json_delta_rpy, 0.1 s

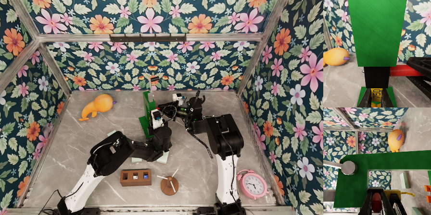R 464 -52 172, 30 95 -1, 1 -1 -100, 12. L 437 -10 138, 93 36 1, 36 -93 0, 13. Camera -125 -60 885, 64 0 -77, -1 -100 -1

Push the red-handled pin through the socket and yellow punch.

{"right": {"grip": 0.03}, "left": {"grip": 0.00}}
